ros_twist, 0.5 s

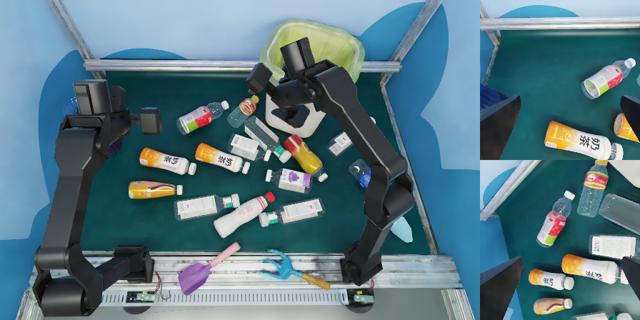R 398 -35 278, 44 47 -76, -28 -74 -62, 86. L 349 308 281, 76 0 -65, 0 -100 0, 86. Camera -81 40 863, 46 -2 -89, 0 -100 2

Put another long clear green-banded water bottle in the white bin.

right_twist: {linear: {x: -0.127, y: 0.110, z: -0.150}, angular: {x: 0.16, y: 0.87, z: -0.45}}
right_gripper: {position: 0.086}
left_twist: {linear: {x: 0.000, y: 0.000, z: 0.000}, angular: {x: 0.00, y: 0.00, z: 0.00}}
left_gripper: {position: 0.086}
